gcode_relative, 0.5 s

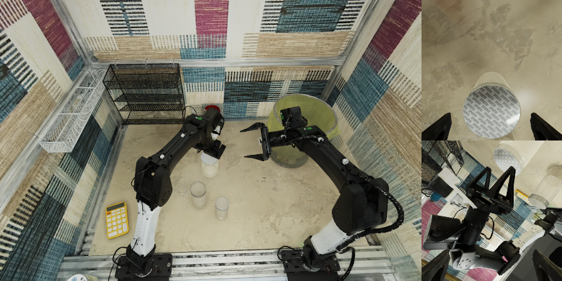R 351 -83 279, 11 93 -36, -79 -13 -60, 94. L 409 53 155, 23 -14 -96, -53 -85 0, 93. Camera -120 56 885, 63 -1 -78, -3 -100 -1

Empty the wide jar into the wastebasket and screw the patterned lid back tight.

T2 G91 G1 X-32.3 Y20.5 Z47.9 A-0.1 B0.1 C0.0 S94.0
